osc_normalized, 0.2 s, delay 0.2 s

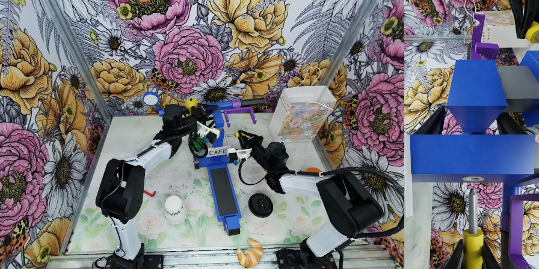R 429 -105 208, 86 50 0, 0 1 100, 20. L 467 3 295, 46 -89 1, 1 0 -100, 62. Camera -109 72 860, 64 -2 -77, -3 -100 0

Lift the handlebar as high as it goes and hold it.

[0.000, 0.000, 0.000, 0.000, 0.000, 0.000, 0.85, 0.000, 0.003, -0.001, 0.000, 0.000, 0.000, -0.33]
